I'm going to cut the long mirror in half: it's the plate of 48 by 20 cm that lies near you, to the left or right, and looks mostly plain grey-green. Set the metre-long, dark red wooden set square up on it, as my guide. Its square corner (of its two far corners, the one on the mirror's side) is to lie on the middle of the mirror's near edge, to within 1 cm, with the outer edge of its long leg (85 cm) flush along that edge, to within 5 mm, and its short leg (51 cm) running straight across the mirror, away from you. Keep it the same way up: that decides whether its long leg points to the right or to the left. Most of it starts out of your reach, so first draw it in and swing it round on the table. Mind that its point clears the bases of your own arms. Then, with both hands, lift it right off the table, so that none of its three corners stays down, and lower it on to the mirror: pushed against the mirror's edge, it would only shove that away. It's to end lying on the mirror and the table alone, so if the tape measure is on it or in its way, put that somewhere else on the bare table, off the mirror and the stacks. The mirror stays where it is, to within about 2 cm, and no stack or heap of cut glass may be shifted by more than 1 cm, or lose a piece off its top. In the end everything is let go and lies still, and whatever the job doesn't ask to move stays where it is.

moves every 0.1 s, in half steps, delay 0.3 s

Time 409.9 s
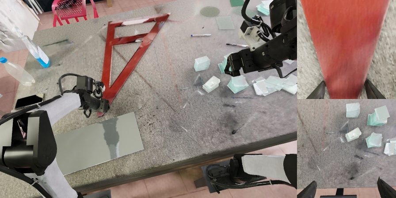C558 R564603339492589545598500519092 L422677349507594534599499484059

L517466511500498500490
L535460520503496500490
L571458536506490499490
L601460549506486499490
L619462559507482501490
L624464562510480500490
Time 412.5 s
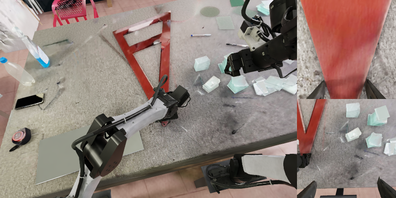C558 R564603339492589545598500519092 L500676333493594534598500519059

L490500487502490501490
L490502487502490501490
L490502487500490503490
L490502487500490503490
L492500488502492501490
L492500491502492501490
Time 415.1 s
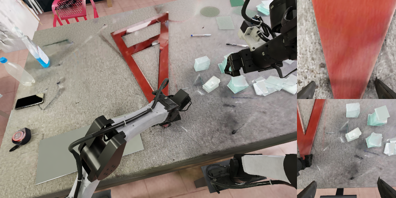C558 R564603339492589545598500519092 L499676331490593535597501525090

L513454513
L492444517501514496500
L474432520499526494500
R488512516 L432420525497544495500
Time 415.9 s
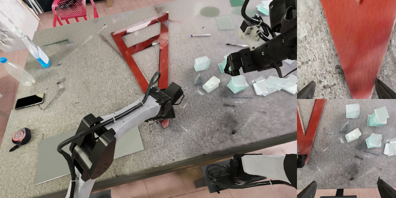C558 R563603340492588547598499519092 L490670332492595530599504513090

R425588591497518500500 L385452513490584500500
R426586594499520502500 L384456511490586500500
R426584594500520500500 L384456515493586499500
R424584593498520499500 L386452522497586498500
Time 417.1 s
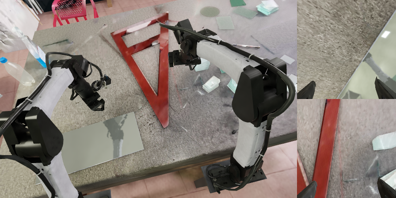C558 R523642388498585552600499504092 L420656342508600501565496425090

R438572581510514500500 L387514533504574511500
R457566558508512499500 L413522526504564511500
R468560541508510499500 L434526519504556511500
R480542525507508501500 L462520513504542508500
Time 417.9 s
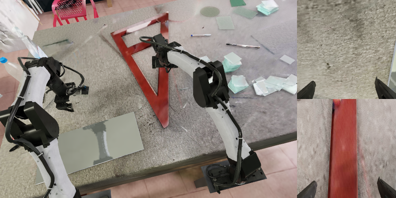C558 R507668411505583556600499493092 L388662349501600498511497401090

R491502505 L500506500
R489502504
R490504503
R492504501 L499500504
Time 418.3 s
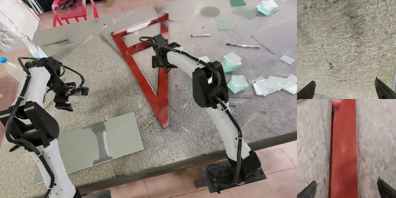C558 R506667412505582558600499493092 L388663349500600497507497400090

R496502502 L499496504
L499494504
L500492503
L500494503
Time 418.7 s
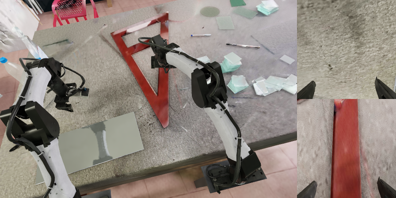C558 R505668412505581558600499493092 L388664349500600497506497400090

L502496501
hold
hold
hold
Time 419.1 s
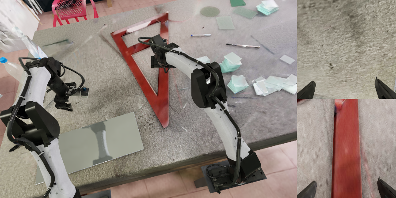C558 R505668412505581558600499493092 L388663350500600497506497400090

R500514500
R500526500
R501530498
R503540492
R506546489494500498500
R506546489
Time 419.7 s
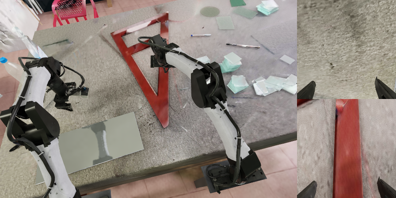C558 R504667413504580560600500493092 L388663350500600497506497400091

R504546488494500498500
R506546489494500498500
R506544489494500498500
R506540489494500498500
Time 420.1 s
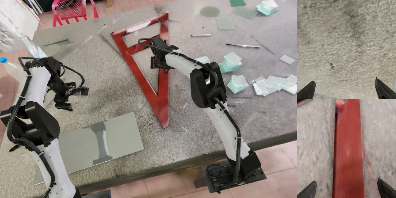C558 R504671413504580560600500493092 L388663350500600497506497400091

R506534489494500498500
R506528489
R506526489
R506526489
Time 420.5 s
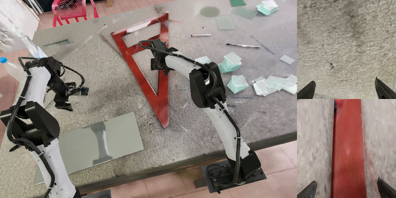C558 R504673413504580560600500492092 L388663350500600497506497400091

R506526489
R505518491
R501508496
hold
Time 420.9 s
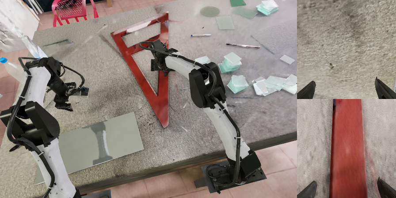C558 R505675413505581559600499492092 L388663350500600497506497400091

hold
hold
hold
hold
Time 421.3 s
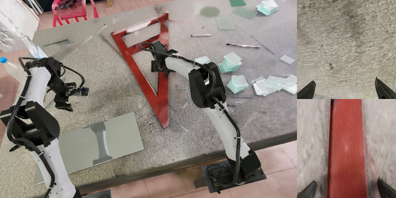C558 R505676412505581559600499492092 L388663350500600497506497400091

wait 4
R501502498498498499460
R501502498498498499460
R504500498500500497460
R504500498500500497460
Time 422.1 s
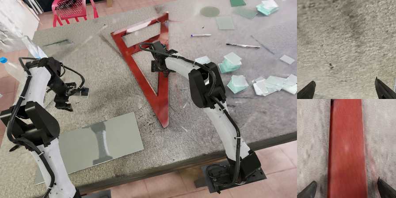C558 R504676412504581559600500492071 L388664350500600497506497400091

R504502498500500497460
R504502498500500497460
R504488498
R504474498
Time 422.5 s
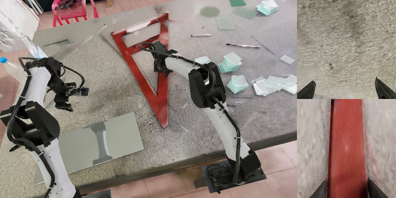C558 R504676412504581559600500492060 L388664350500600497506497400091

R503468500
R502464501
R496458499501494498490
R488450498503486500490
R477444494504474498490
R464438487506464499490
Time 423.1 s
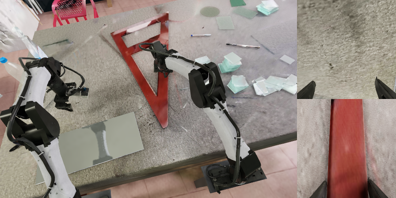C558 R504676411504582557600500492060 L388664350500600497506497400091

R452438480506452499490
R438440479507442498490
R425440476507434498490
R415442476507430501490
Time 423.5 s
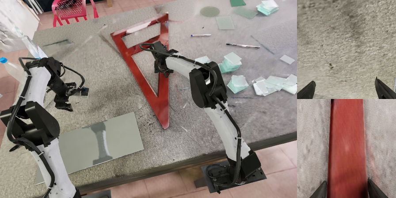C558 R505676410503583556600500495060 L388664350500600497506497400091

R410440472509428502490
R404442470509428505490
R401442467509428505490
R396442467509430507490
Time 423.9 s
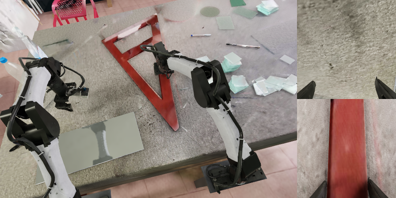C558 R502676407494584554599498514060 L388664350500600497506497400091

R395442465509430507490
R395442462510430510490
R393442461508430512490
R394442460508430512490
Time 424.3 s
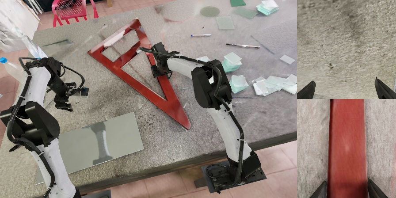C558 R497676404484584551594497535060 L388664350500600497506497400091

R394442460509430515490
R393442461509430515490
R392442466509430517490
R391440467511430519490
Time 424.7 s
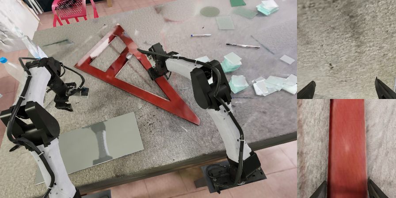C558 R490676399474586545584497554060 L388664350500600497506497400091

R390442472509432520490
R395442475511436521490
R402444479510444523490
R408452481510450523490
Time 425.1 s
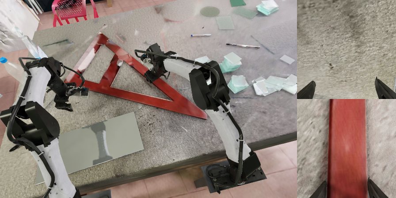C558 R484676394466587536570498571061 L388664350500600497506497400091

R417454485510458523490
R423458488509464525490
R430464488508468522490
R432472489508470522490
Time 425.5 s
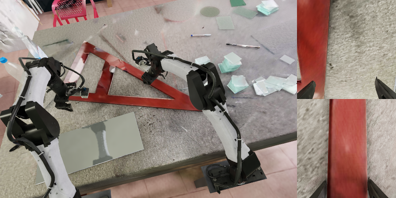C558 R480676392461587531560498580060 L388664350500600497506497400091

R433480491508470522490
R435488489508472522490
R436494488507472521490
R443500485506474518490
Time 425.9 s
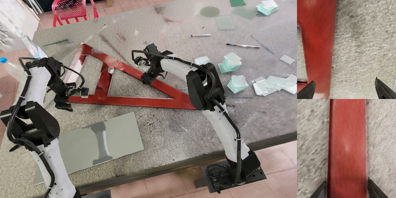C558 R479676392460587530558499582060 L388664350500600497506497400091

R447500483504474514490
R450500483506474512490
R452500483504476511490
R452500483504476511490
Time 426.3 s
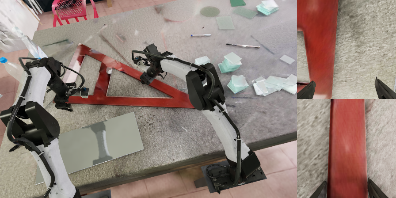C558 R477676393455584530557500582060 L388664350500600497506497400091

R452500483504476511490
R452500483504476511490
R455500482505476509490
R458500482504476508490
R461500482502478507490
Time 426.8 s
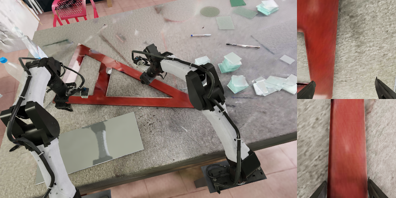C558 R476676393455584530556500583060 L388664350500600497506497400091

R465500483503480505490
R468500482503480505490
R476500486502484504490
R483500489502486501490
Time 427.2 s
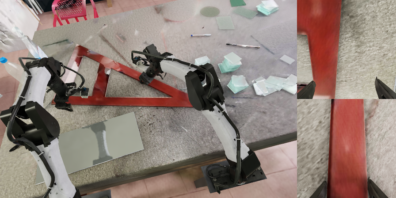C558 R474676393452582530554501584060 L388664350500600497506497400091

R491500493502490501490
hold
hold
hold
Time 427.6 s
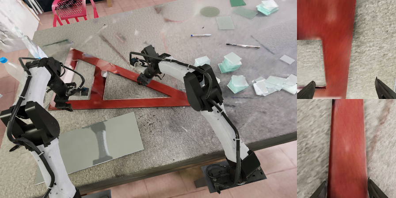C558 R471676391449581527549502587060 L388664350500600497506497400091

hold
L503520512500504500500
L505534522500506500500
L505538522
L505550522
R503500502 L505548519502506501500
R505500504 L509542515500506500500
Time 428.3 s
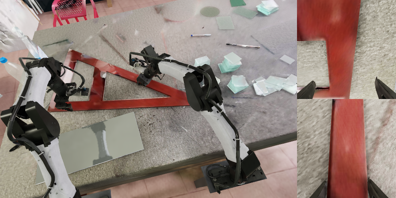C558 R470676391448581527547502588060 L388665350500600496506496400091

R505500504 L512544502496506499500
R505500504 L512540502496506499500
R505500504 L510542497494506498500
R505500504 L510538500496506499500
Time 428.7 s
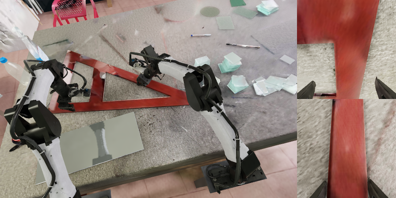C558 R470676391447581526546502589060 L387670353499600499506499400091

R505500504 L510538500496506499500
R505500504 L511540499496506499500
R505500504 L510532500496506499500
R505500504 L511526499496506499500
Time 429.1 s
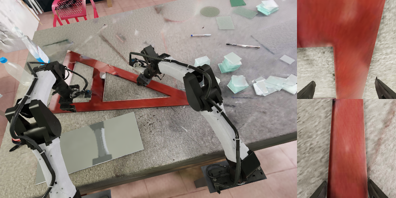C558 R470676391447581526546502589060 L387673353500600499505499400091

R505500504 L510522500496506499500
R505500504 L510522500496506499500
R505500504 L510520500496504499500
R503500502 L510520500496504499500
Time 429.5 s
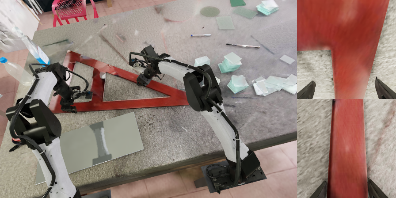C558 R470676391447581526546502589060 L387674353500600499505499400091

R503500502 L507520501
R503500502 L503516500
R505500504 L500508500
R503500502
R503500502
hold
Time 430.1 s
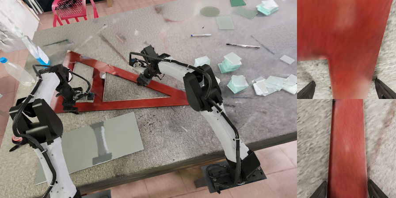C558 R470676391447581526546502589060 L389677352500600496503496400091

R503500502
R503500502
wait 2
R503500502 L499498494502500501492
L500498484500498500492
L501498480498498499460
L502498478496498499460
L500498487498498499460
L499498489498498499460
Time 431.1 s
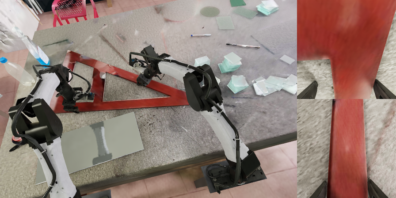C558 R470676391448581526547501588061 L388677352500600498503498400066

L499498489498498499460
L499498489498498499460
R497492498 L499488489
R497482495 L499480489
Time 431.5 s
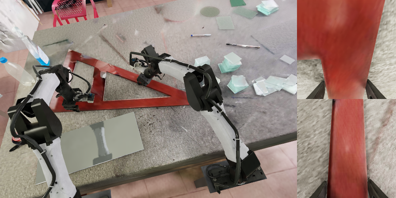C558 R471676391448581527547501588060 L389677352500600497503497400060

R497462498 L499460489
R497442498 L500442490
R504418488 L511420480502496501490
R510400485505496507490 L520404472504494501490
R525390471507494508490 L536400452504492501490
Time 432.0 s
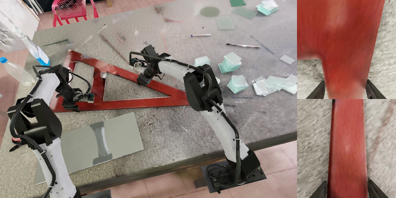C558 R471675390450583526547501588061 L389676351500600496503496400060

R540378463510492510490 L552398437507490501490
R551380458511492511490 L566406432512488502490
R555386462516490512490 L571416436514488501490
R558394469517492514490 L573426440516488502490
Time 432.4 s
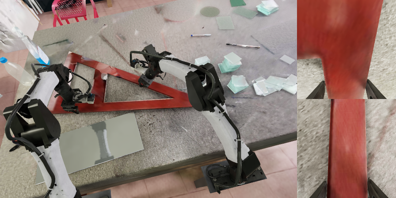C558 R476673383452586519545505589060 L394670343500600490505490401060

R556396471519492515490 L572430445518488504490
R557398473520492516490 L573432446520488503490
R555402475520492516490 L572436447520488503490
R557406476520492516490 L574440449519488505490
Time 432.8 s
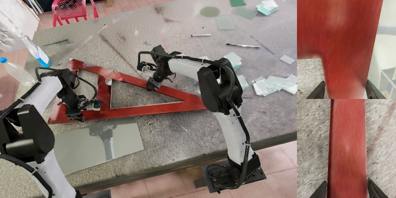C558 R487670373452586514541507591060 L408666329502599488510488401060

R557412476519492515490 L574446452519488505490
R559416478519492515490 L577452454518488504490
R559420480518492516490 L579456455518488504490
R559426480518492516490 L579460458518488504490
